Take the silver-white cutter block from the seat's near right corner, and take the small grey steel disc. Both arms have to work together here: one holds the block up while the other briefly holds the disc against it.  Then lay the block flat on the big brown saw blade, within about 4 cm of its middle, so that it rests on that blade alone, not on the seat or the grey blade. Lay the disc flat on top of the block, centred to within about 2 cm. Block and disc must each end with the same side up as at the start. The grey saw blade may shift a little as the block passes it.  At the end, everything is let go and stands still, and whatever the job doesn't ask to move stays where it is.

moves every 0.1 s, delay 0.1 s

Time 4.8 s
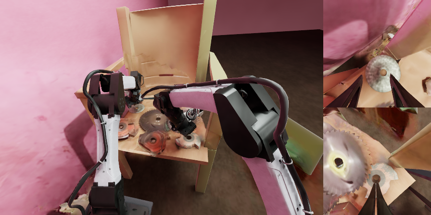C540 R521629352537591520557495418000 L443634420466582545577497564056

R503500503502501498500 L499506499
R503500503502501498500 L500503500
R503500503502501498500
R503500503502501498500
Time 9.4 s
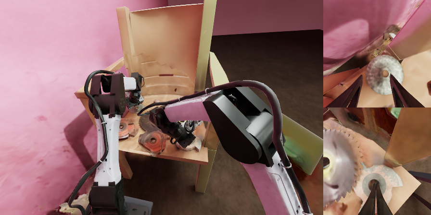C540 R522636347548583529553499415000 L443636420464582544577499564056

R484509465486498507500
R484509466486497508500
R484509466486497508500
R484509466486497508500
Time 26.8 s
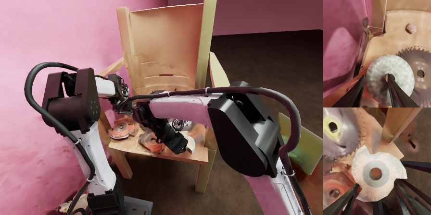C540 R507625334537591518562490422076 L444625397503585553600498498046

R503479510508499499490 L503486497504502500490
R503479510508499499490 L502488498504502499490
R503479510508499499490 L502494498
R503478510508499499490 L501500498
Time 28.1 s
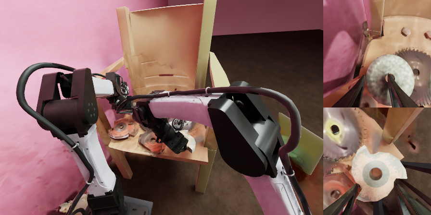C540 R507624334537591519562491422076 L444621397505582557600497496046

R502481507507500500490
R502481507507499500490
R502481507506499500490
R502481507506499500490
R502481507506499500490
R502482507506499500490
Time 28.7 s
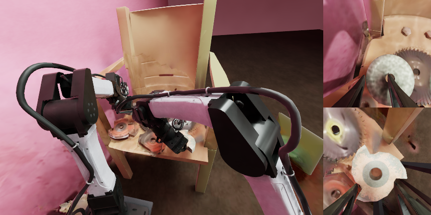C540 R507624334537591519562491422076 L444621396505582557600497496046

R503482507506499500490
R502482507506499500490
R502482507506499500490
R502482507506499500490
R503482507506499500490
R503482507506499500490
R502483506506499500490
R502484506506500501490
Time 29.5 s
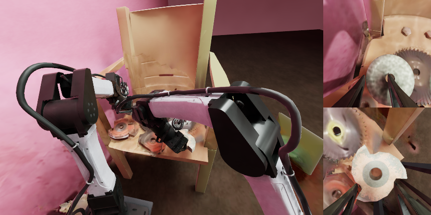C540 R507624335538590520562491422076 L444621396505582557600497496046

R502484505505500501490
R502484505505500501490
R501484505505500501490
R502484505505500501490
R502484505505500501490
R502484505505500501490
R502484505505500501490
R502484505505500501490
R502484505505500501490
R502484505505500501490
R501485505505500501490
R501487504504500501490
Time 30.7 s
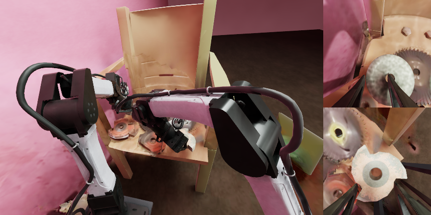C540 R507622335538590521562492422076 L444621396505582557600497496046

R501492503503500501490
R501497501
hold
hold
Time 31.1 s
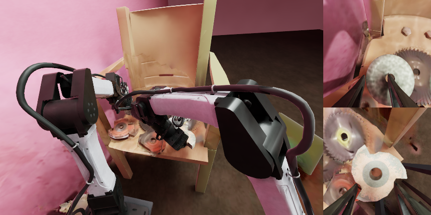C540 R507620336537590524562495422076 L444621396505582557600497496046

hold
hold
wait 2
R501502500
R501502500
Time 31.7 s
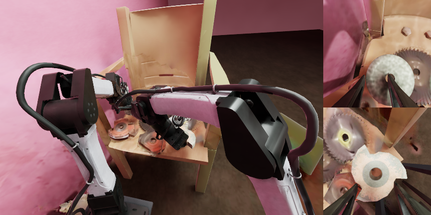C540 R507619336537590524562496422076 L444621396505582557600497496046

R501502500
R498500506500495499490
R496498512500490499490
R491496524500480499490
R486494534500472499490
R484493544500464499490
R483495550500459497490
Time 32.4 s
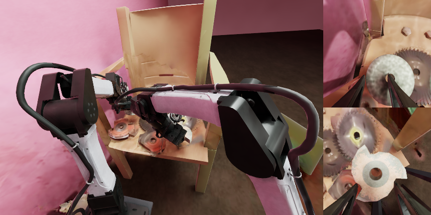C540 R504618342530590532575498434075 L444621396505582557600497496046

R483499550499455496490
R480504549498452495490
R476511549497450495490
R473518549496449496490
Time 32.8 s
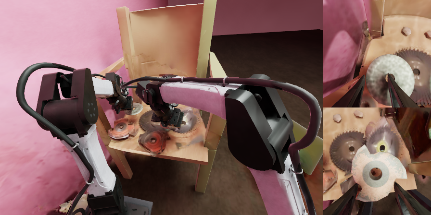C540 R501613358516588545595499468075 L444621396505582557600497496046

R470525548495449497490
R468528547495449498490
R467528543496453501490
R465525539498456504490
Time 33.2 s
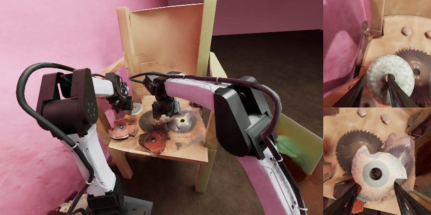C540 R497618372503589545599491510075 L444621396505582557600497496046

R467520530498464506490
R468516524499470508490
R471512517499478509490
R474509511498483510490
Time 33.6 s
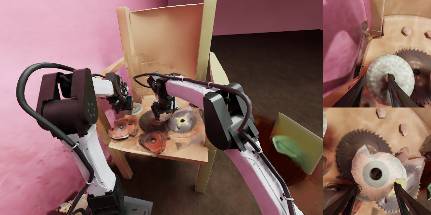C540 R494624381494590543592488538075 L444621396505582557600497496046

R476507508498488510490
R478506506497490511490
R479505506497492511490
R480505505497493511490
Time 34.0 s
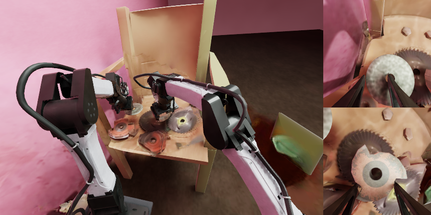C540 R493625382492590542589488544075 L444621396505582557600497496046

R480506506498493511490
R480506505498494511490
R480506505497494511490
R480506505497494511490
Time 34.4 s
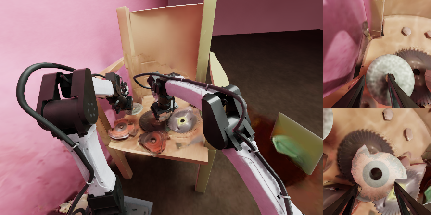C540 R493625382492591542588488545076 L444621396505582557600497496046

R480506505498494511490
R480506505498494512490
R480507505498494511490
R480507505497494511490
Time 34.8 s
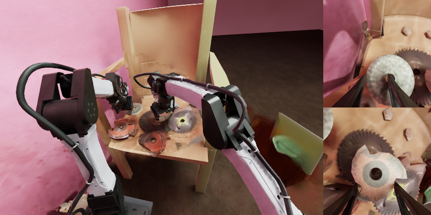C540 R493625382492591542588488545076 L444621396505582557600497496046

R481507504497494511490
R480507505497494511490
R480507505497494511490 L508508499499500500490
R480507505497494511490 L515517498498500499490
R480507505498494511490 L518515497498499500490
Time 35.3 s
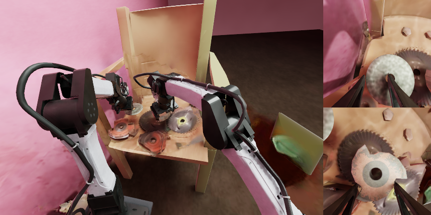C540 R493625382492591542588488545075 L444622396505582557600497496046

R480506505498494511490 L519512496499498501490
R480507504497494511490 L518508497
R480507504497494511490 L516506496499497501490
R480506505498494511490 L515502497
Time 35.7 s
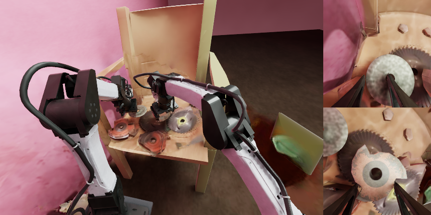C540 R493625382492591542588488545075 L450625395505582557600497495046

R480506505498494511490 L514500498
R480507504498494511490 L511499498
R480507505497494511490 L509498499
R480507504497494511490 L506497499
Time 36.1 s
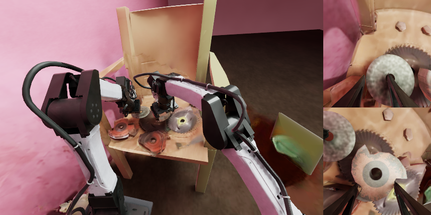C540 R493625382492591542588488545075 L453626394505583556600497496046

R480506505498494511490 L505496500
R480507505498494511490 L504495500
R480507504497494511490 L504495500
R480507504497494511490 L504495500
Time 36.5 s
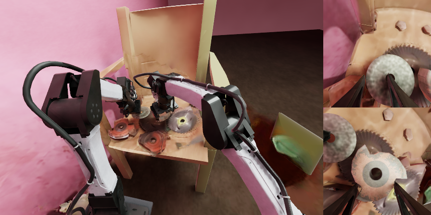C540 R493625382492591542588488545075 L454627394504583555600497496046

R480507505498494511490 L504495501
R480507504498494511490 L504495501
R480507504497494511490 L504495501
R481507504497494511490 L504495501
R480507504497494511490 L504495501
R480507504497494511490 L504495501
R480507504497494511490 L503495501
R480507504497494511490 L502496501
R480506504498494511490 L501498500
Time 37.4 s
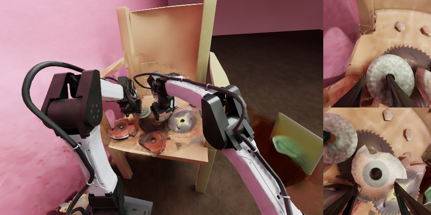C540 R493625382491590542588488545075 L454626394504583556600498497046

R481506503498494511490
R484503500497495509490
R486502498497495508490
R486502498497495508490
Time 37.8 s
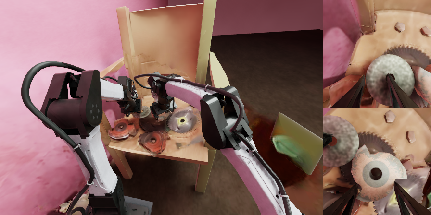C540 R491626383488590542588490546075 L455626394503582556600498497046

R487502498497495508490
R487502498497496508490
R487502498497496508490
R487502498497496508490
R486502498497496508490
R486502498497496508490
R486502498497496508490
R486502498497496508490
R486502498497496508490
R487501498497496507490
R489500498498496506490
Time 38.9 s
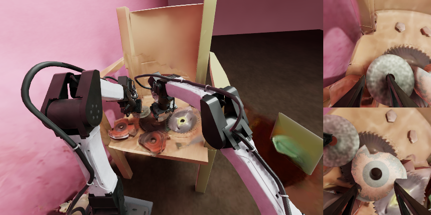C540 R491627383487590541588492547075 L454625394502582556600499498046

R490498498499497505490
R491498497499497504490
R491498497499497504490
R491498497499497504490
R491498497499497504490
R491498497499497504490
R491498497499497504490
R491498497499497504490
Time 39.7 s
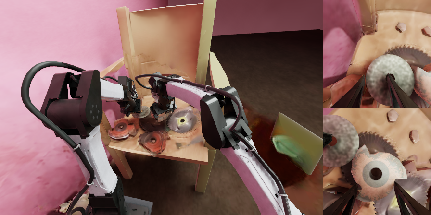C540 R490627383485590540588494547075 L454625394502582557600499498046

R491498497499497503490
R493498498500498503490
R493498498500498502490
R493498498
